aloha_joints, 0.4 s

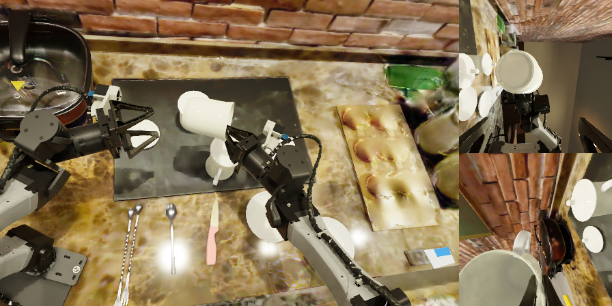R joints 32 87 51 26 -22 90, 361 -9 245, 57 81 -17, -16 -9 -98, 10. L joints -9 58 28 37 46 -97, 288 142 295, 57 -82 8, -2 9 100, 92. Camera 1 14 862, 45 -7 -89, 25 -95 20
[-0.162, 1.011, 0.486, 0.644, 0.802, -1.691, 0.99, 0.553, 1.519, 0.889, 0.451, -0.392, 1.577, 0.10]

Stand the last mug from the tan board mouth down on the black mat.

[-0.207, 1.071, 0.487, 0.713, 0.738, -1.749, 1.00, 0.571, 1.514, 0.853, 0.642, -0.371, 1.583, 0.00]
